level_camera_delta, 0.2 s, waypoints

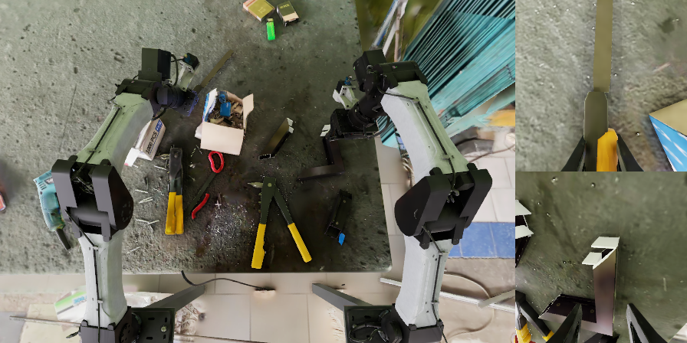R 217 684 308, -21 98 -5, 97 22 13, 45. L -195 721 446, 25 84 47, 86 2 -51, 26. Camera 751, 0 96 29, 100 0 0

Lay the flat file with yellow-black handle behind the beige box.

R501499502501499499501 L505515504500503497474
